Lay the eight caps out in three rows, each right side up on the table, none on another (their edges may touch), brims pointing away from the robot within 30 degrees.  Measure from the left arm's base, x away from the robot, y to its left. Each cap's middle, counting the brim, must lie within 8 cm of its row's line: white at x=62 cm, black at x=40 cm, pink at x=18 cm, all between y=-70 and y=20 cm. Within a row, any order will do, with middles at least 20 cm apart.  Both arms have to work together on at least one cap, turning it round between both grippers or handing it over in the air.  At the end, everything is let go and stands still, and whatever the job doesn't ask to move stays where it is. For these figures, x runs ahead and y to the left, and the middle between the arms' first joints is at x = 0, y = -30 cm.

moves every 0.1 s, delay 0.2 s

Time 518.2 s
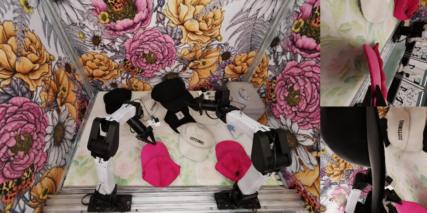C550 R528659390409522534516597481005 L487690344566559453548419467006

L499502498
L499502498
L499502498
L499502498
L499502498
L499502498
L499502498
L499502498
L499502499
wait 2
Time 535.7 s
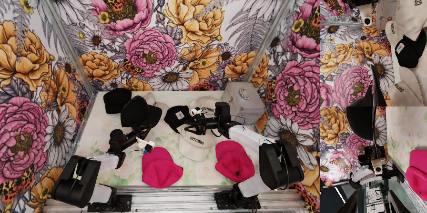C550 R525665356401511496512598485047 L482673364577502564500600497006

L458514525492469499495
L457515524491469499495
L457514523492468499495
L457514523492468499495
L457514522492468499495
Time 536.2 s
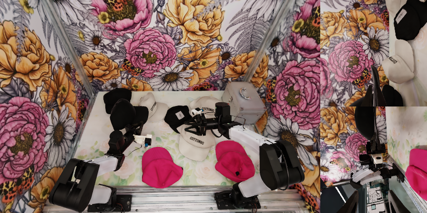C550 R525666356401511495512598484047 L469677372550508586502599490006

L458514523492469499495
L458513524493469499495
L460509524494469499495
L460506523495469499495
L461506522496469499495
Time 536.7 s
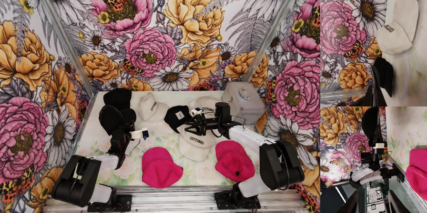C550 R525666356401511495512598484047 L453684379516518597505598481006

L461507522496469499495
L460509521495469499495
L461509519495469499495
L460508518495469499495
L460510517495469499495
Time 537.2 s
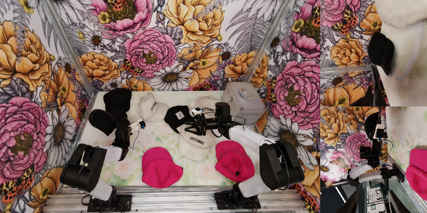C550 R525666356401511495511598485047 L440687387481524595511597478006

L459512516494469499495
L457513514494468499495
L456514513494467500495
L457514511493468500495
L457515510493468501495
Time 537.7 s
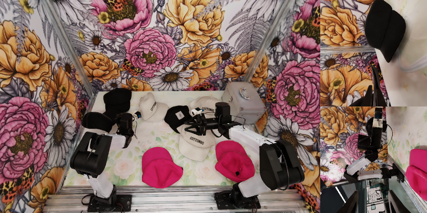C550 R525665356401511495511598485047 L428690395451529582519596478006

L467512503494476501495
L471516500494478501495
L475519497494481501495
L478517500495483501495
L483518497496487502495
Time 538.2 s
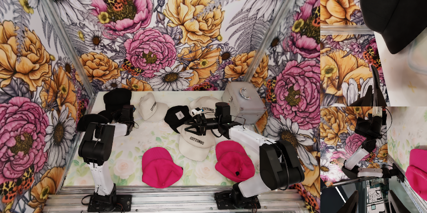C550 R525665356401511495511598484047 L417694400430533563526594479006

L488516495497491502495
L492515495498493502495
L493513496499495501495
L493512497499495501495
L494511497500496501495
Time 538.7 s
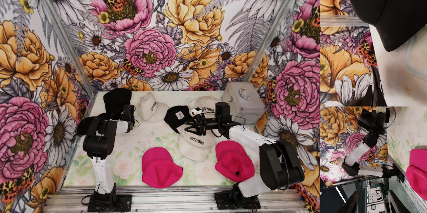C550 R525665356401511495511598484047 L414700401424535555527594478006

L494512497500496502495
L494512497500496502495
L493510496500496502495
L493508495499496502495
L493506494499496502495
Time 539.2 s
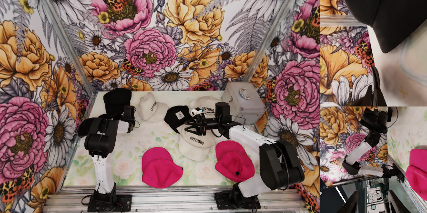C550 R525665356401511495511598484047 L414703401424535555528594479006

L493506494498496502495
L493507494498496502495
L493507494498496502495
L494506494498496502495
L495505495499497501495
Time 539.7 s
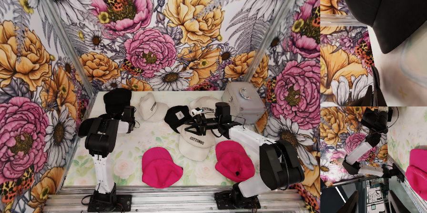C550 R525665356401511495511598484047 L414703401424534555528594480006

L497503497
L499502498
L500502499
hold
hold
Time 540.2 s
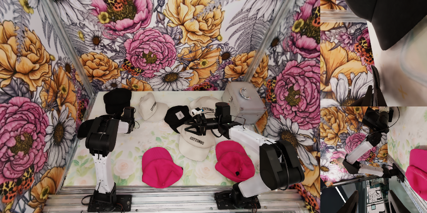C550 R525665356401511495511598484047 L412704400422533552527594480006

hold
hold
hold
hold
L505508499499503500508
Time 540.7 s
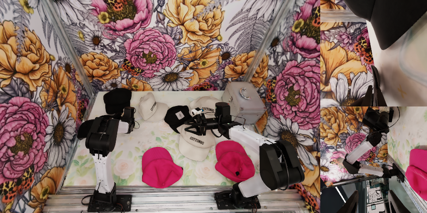C550 R525665356401511495511598484047 L412704400421534552527594480006

L508514498498505500500
L508514499498506500500
L510516500499505500500
L511519499499505499500
L512521499498504498500
L512522498497505497500
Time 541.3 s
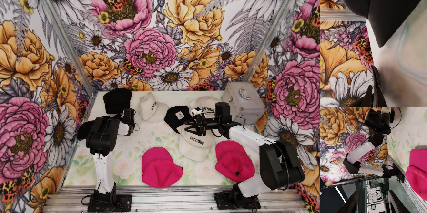C550 R525665356401511495511598484047 L412706399421531552525595480007

L511521498496505497500
L511524498496505496500
L511526498496506496500
L512529498495506496500
L512530498495506495500
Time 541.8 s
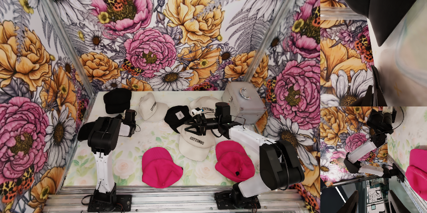C550 R525665356401511495511598484047 L413707398419528552523596483007

L511529498494506495500
L511528499493507495500
L511528499493507494522
L510527499493507494522
L509522499494506495513
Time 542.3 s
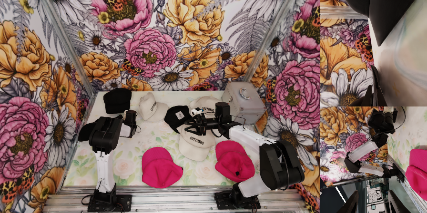C550 R525665356401511495511598484047 L413708398419527552522596484011

L500500500500500500500
L500500500
hold
hold
hold
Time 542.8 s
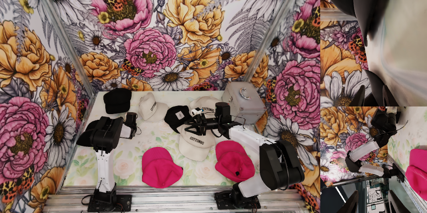C550 R525665356401511495511598484047 L414712397420531552524595480028

L512497494
L522495487
L520487499500503500540
L518479514499507500540
L507478523500509500525
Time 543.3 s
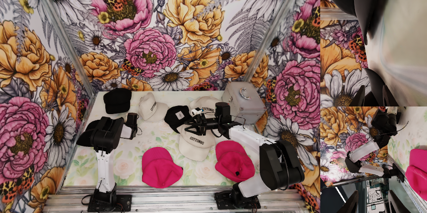C550 R525665356401511495511598484047 L416712395420530552524595480036

L506489525498512499500
L505489525500513498500
L504489525502512498500
L504489524503511498500
L504488522503510498500
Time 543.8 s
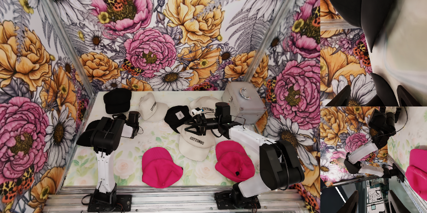C550 R525665356401511495511598484047 L419709400424531557521595476069

L503488521504509498500
L502488520504508499500
L501487518505506499500
L501487515505504499500
L501488513505503499500
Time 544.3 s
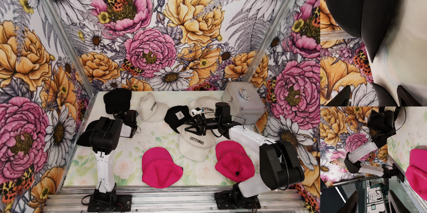C550 R525665356401511495511598484047 L419709404431533564520594473069

L501487512505502499500
L501488511505501499500
L501488511505501499500
L500488510505501499500
L500489507504500499500
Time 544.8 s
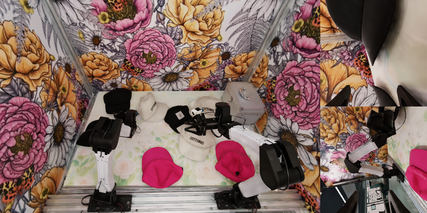C550 R525665356401511495511598484047 L420709405432533566519594472069

L500493504
L500496502
L500497500
hold
hold
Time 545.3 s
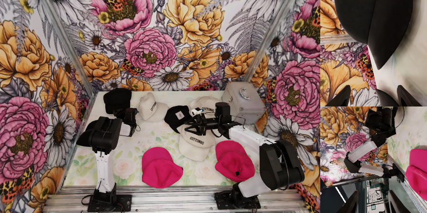C550 R525665356401511495511598484047 L419706407433531567520595476069

L496503503501500500500
L491508506
L488510509501501500500
L488513510
L491509510
L494504511
L495503511
